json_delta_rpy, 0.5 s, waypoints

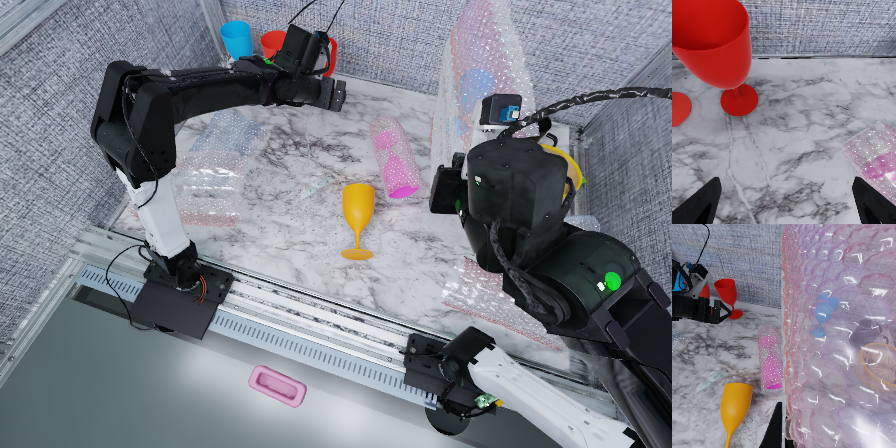R 230 -164 343, 88 22 -42, 25 -97 1, 2. L 499 137 158, 73 -15 -67, -10 -99 10, 92. Camera -91 -80 710, 41 13 -90, 30 -95 0

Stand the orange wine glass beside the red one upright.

{"right": {"position": {"x": 42.0, "y": -53.0, "z": -32.0}, "rotation": {"roll": 0.0, "pitch": 1.3, "yaw": 1.8}, "grip": 0.00}, "left": {"position": {"x": -59.0, "y": -35.9, "z": -7.1}, "rotation": {"roll": -0.3, "pitch": 16.7, "yaw": 4.9}}}
